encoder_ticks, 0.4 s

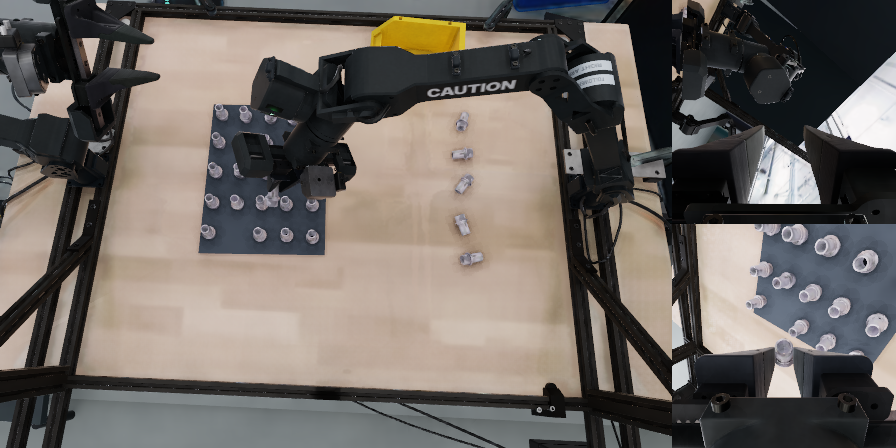R joints 1 126 112 -44 -17 -103, -57 93 140, -30 50 -81, 23 -79 -57, 15. L joints -1 28 45 -20 -1 55, -2 215 362, 0 -100 -6, 58 -5 81, 34. Camera -296 -3 768, 28 0 -96, 4 -100 1
2063,3478,3326,1547,1858,878,15,2033,2365,2555,1819,2032,2669,34

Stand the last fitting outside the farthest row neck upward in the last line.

2101,3532,3400,1533,1941,712,0,2033,2379,2555,1818,2030,2674,35
